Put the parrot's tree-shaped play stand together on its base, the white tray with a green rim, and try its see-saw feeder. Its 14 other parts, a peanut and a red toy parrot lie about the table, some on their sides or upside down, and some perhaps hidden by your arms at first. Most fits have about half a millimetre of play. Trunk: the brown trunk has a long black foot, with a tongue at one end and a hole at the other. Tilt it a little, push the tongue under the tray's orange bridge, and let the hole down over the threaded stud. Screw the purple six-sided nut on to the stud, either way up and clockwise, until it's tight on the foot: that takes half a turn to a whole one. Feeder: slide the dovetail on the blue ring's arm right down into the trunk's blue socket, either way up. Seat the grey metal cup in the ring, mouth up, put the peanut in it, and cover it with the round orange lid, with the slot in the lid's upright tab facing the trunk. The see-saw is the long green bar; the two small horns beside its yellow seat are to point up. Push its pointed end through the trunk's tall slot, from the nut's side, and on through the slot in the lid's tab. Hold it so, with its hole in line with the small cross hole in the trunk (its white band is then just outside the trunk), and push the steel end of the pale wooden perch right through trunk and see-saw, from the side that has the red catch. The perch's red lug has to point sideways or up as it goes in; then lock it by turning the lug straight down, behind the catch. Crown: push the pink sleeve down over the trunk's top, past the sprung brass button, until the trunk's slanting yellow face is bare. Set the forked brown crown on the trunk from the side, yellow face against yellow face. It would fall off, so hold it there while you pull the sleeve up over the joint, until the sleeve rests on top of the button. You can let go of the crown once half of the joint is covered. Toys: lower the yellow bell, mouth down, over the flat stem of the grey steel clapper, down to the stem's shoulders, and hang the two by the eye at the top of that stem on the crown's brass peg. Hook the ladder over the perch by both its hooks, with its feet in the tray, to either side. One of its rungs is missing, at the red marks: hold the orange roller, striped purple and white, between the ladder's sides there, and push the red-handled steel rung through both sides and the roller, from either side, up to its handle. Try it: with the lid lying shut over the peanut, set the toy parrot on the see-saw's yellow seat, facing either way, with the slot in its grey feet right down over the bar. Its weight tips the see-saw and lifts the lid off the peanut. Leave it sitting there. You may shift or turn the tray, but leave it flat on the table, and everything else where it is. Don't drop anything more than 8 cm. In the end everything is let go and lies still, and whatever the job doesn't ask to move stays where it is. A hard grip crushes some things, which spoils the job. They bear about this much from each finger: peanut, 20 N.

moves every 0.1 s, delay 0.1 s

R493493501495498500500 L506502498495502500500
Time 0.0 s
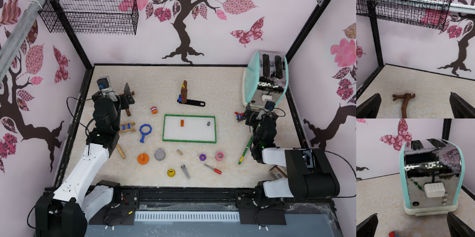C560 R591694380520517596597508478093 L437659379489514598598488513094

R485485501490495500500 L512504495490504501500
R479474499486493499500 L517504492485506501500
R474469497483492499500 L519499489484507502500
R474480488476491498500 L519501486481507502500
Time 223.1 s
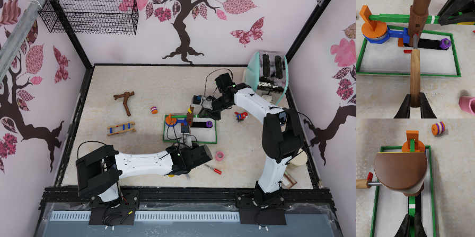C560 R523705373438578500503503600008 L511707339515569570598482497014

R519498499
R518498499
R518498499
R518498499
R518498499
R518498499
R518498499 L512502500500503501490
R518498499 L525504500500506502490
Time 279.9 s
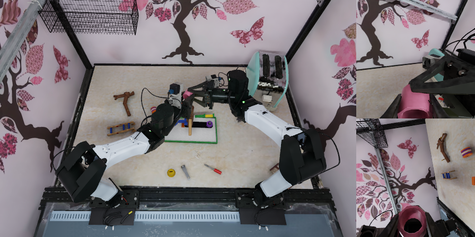C560 R509664376405519524515597480035 L510664375552509585584476451035

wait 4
L499500500500500500514
L499499500500500500514
L500500499500500500513
hold
hold
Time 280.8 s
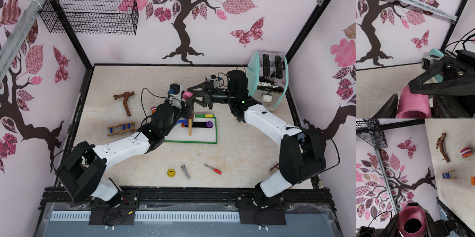C560 R508664376405520524515597479035 L510664375552508585584476451048

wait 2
L497500496
L495500491
L490500485
L485501479
L480507481497497503500
L477514486494495505500
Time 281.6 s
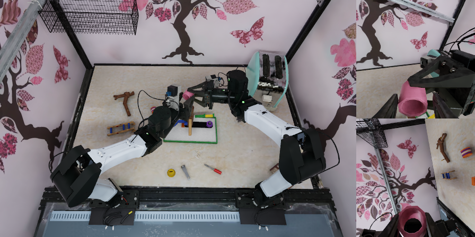C560 R508664376405520524515597480035 L508662372552506585583476450048

L473526495490492508500
L469538501486490511500
R501501499505500498490 L465547504482488513500
R502502498510500497490 L459551506480486515500
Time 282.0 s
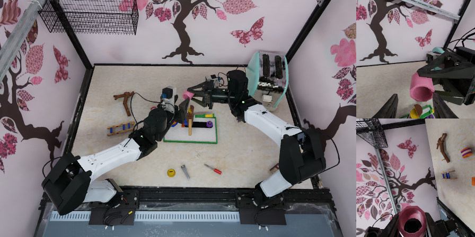C560 R508664376405520524515597480035 L502664370548513587587477456048

R502503498515500495490 L457551505480485515495
R502503497519500494490 L455548504480485514495
R501499497517499495490 L465536502485488511500
R501497496519499495490 L463530503486487510500
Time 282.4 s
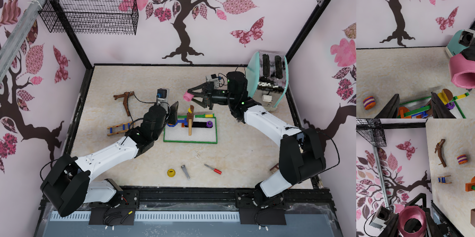C560 R509667376406521526519598490035 L491677373533533588594482471044

R502497496522499494490 L461527505487485509500
R502497496519499495490 L465521505489486508500
R502497496521499494490 L463524507488485508500
R502497497523499494490 L461528508486484509500
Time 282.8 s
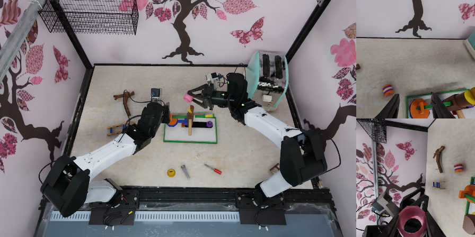C560 R509667376407522529525597506035 L482682375521543588598486484043

R501497497520500495490 L464526507488486508500
R501496497521499494490 L462527506487485509500
R501496497523499493490 L460528506486484509500
R502495497520499494490 L465524506488486508500
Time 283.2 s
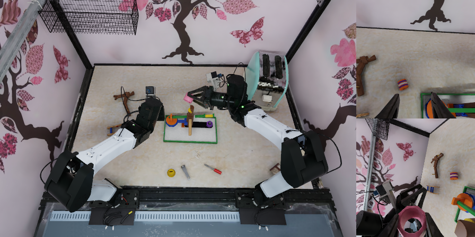C560 R509668376408523532531593522035 L473688379507553585600491498043

R502497496521500493490 L462526505487485509500
R502497497522500493490 L459529503486485509500
R502497497519499494490 L463525503487486509500
R502497497520499493490 L461527502486485509500
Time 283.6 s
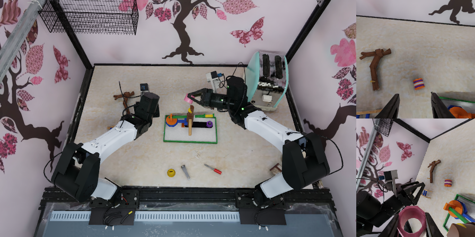C560 R510669375409524535537585538035 L463694383492561579599498511043

R502496498522499492490 L460528501485485510500
R502497497520499493490 L462525500486486509500
R502497497521499493490 L460525503487485509500
R502498497522499492490 L460523507488484508500
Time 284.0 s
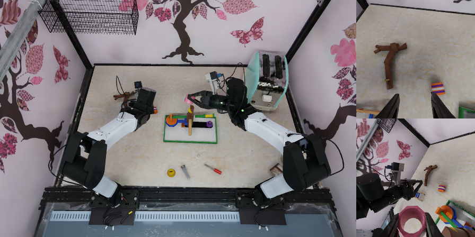C560 R510670375411524538542574552035 L454700387479568570597506523043

R502497497519499493490 L465519507491486507500
R502496497520499492490 L463523505489486508500
R502496497522499492490 L462526502488486509500
R502496496519499492490 L465525501488487508500
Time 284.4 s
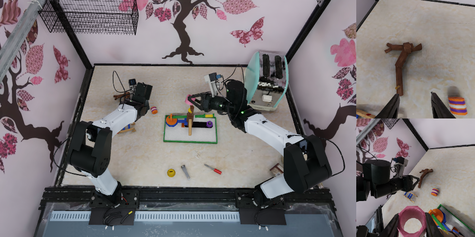C560 R511671375412525541547561564035 L445705392468572562593512535043

R502497497520499492490 L467531499489489508500
R502497498520499492490 L472532496490492507500
R502498497518500492490 L476531497492494506500
R502499497520499491490 L482521496494495505500
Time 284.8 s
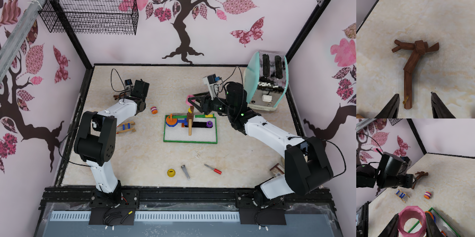C560 R511671375413525544550547573035 L438712395460574554589518541043

R502498497523499489490 L488510497497497504500
R503499498525499489490 L492503496498498504500
R502501498525499488490 L493502496498498504500
R502505498521499490490 L492503495497498504500
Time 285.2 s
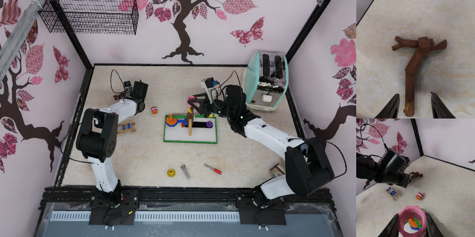C560 R511673375416525547553525581035 L436717395458575551588520543043

R502507498517499492490 L492503494497498504500
R502507498513500494490 L493504494497498503500
R501506499510500496490 L494504495497499503500
R500506499507500497490 L496504495497499502500
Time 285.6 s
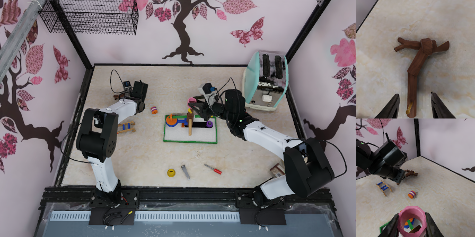C560 R512676374417525550553509584035 L435717395456574550587521544043

R500507499505500498490 L498503496
R500510499504500498490 L499502497
R500512499503500498490
R500511500
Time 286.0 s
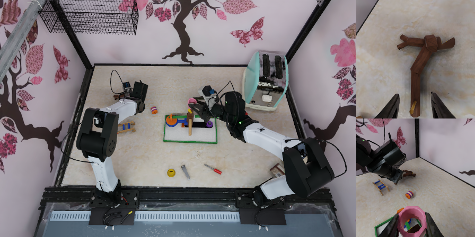C560 R512677374418524551553503584035 L434718394455575548587524544043

R500509500
R499507500
R499506499
R500507499
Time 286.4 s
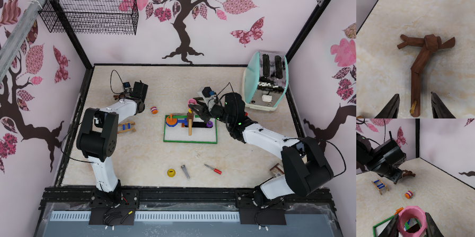C560 R512677374417523552553501585035 L434718394455575548587524544043

R500507499
R500505500
R500503500
hold
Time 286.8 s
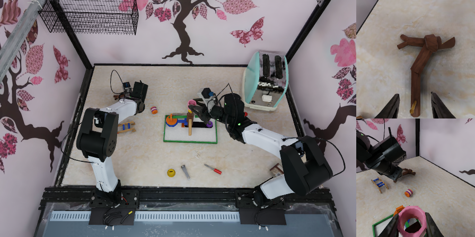C560 R512679374418524551553501585035 L434718394455575548587524544043

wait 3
L498503503
L496507505
L494512508
L494513510
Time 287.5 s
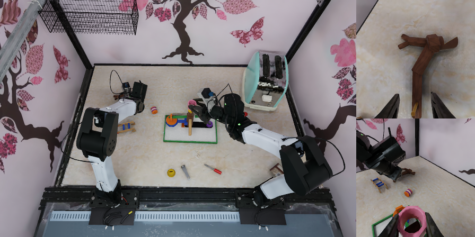C560 R512679374418524552554501584035 L433719394454575547586525545043

L496511511
L498507511
L499505511502502499500
L500505511502502499500
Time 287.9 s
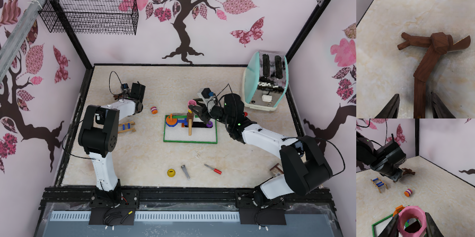C560 R512680374418524552554501584035 L430723396453575546586526545043

L501504510
L501504510
L500504510502502499500
L501502509502502499500
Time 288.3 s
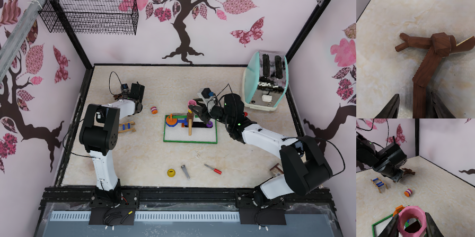C560 R512680374418524552554501584035 L429725397453575546586526545043

L502501508
L503499507502501498500
L503498506502501498500
L503499506
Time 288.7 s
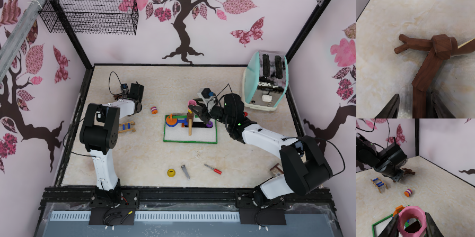C560 R512680374418524552554501584035 L429725398453575547586526545043

L503500505
L503500505
L502500503
hold
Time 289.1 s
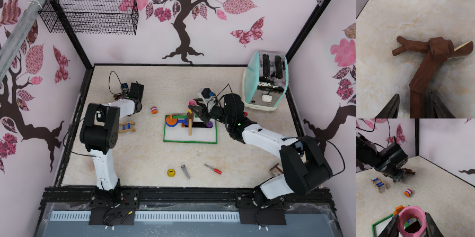C560 R512680374418524552554501584035 L429725399454575548586524544043

hold
hold
hold
L500500500500500501460
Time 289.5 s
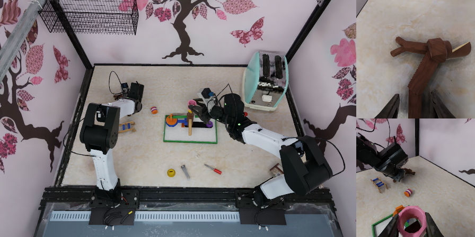C560 R512680374418524552554501584035 L429725399455575548586524544043

L500500500500500501460
L500500500500500501470
L500500499500500500486
L500500499500500500486
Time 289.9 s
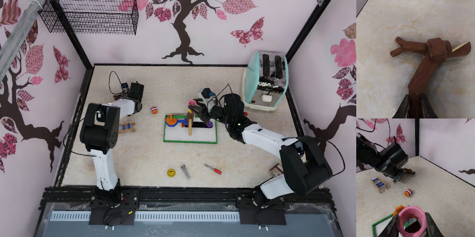C560 R512680374418524552554501584035 L429725399455575548586524544016

L500500499500500500486
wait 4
L500495500
L501491500500501500490
L502485500500503500490
L504480499500504500490
L507474498500508501490
L510468497501511501490
L514466496502516502490
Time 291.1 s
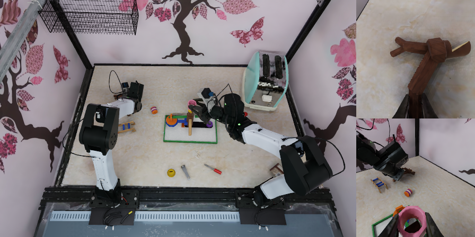C560 R512680374418524552554501584035 L430723399456575549588525541016

L517469492501519502490
L521472492501523503490
L523472494502525504490
L524471495504527505490
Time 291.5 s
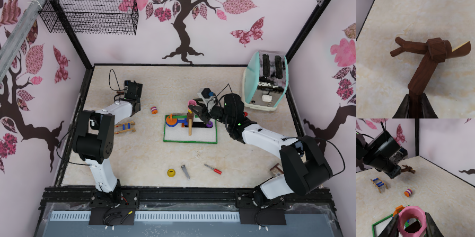C560 R512680374418524552554501584035 L433716396463575555593528525016

L525470496505528506490
L526470496506528506490
L526469497507527507490
L526469497508527507490
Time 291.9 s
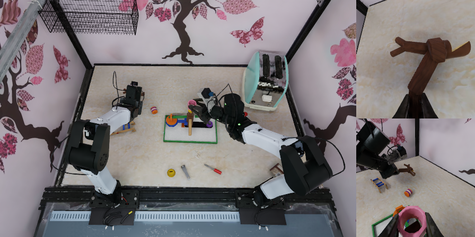C560 R512680374418524552554501584035 L439710393474572564594533501016

L525469497509527508490
L524469497510527508490
L525469497510527509490
L526468497511527509490
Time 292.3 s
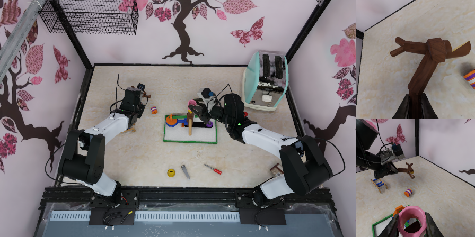C560 R512680374418524552554501584035 L445705390485568572589542480016

L526467497512526509490
L526467496513526510490
L526468495514526510490
L526468495514525510490
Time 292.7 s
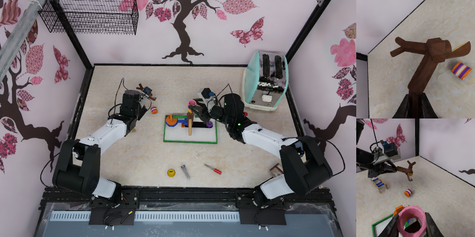C560 R512680374418524552554501584035 L450699388496561579577553463016

L526467495515525510490
L526466496516524511490
L526465495517524511490
L526466494517524511490
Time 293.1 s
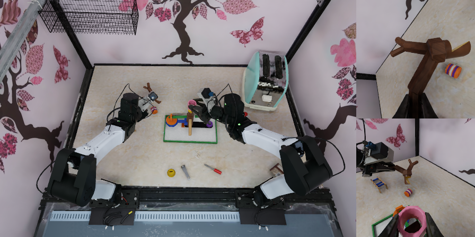C560 R512680374418524552554501584035 L456693385507554584560565453016

L526465494518523511490
L526465493519523512490
L527465493520522512490
L526465492520522512490
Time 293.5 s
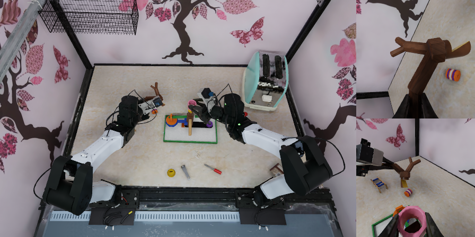C560 R512680374418524552554501584035 L461688383518545587541577451016

L526465492521521512490
L525464491521521512490
L525464490522520512490
L525463490523520512490
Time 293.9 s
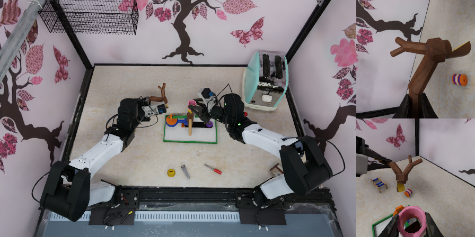C560 R512680374418524552554501584035 L467682381529536589521588457016

L525463489523519512490
L525465489523518512490
L525465488524518512490
L526469488522516511490
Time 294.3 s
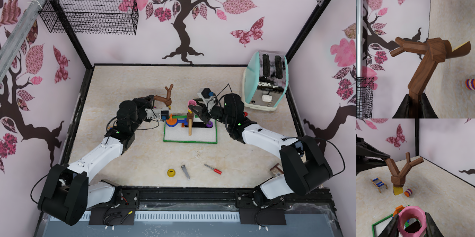C560 R512680374418524552554501584035 L472676379539526588503596471016

L526473488520515510490
L522476490517512507490
L519480491514509504490
L516483493511507502490
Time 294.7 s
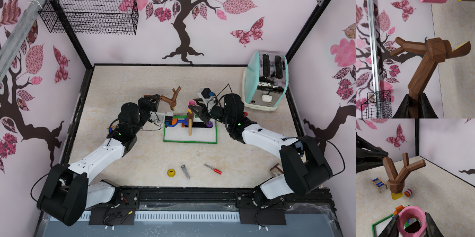C560 R512680374418524552554501584035 L479672377547518586489598485016

L516486493509506501490
L514488495508505500490
L513490496507504500490
L512490496507503500490
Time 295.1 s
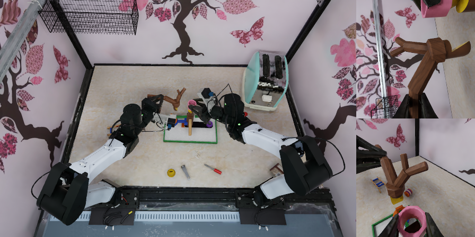C560 R512680374418524552554501584035 L483671376551515585486599491016

L510490496507503499490
L507489497506502499490
L504490498505501498490
L503491498504501498490
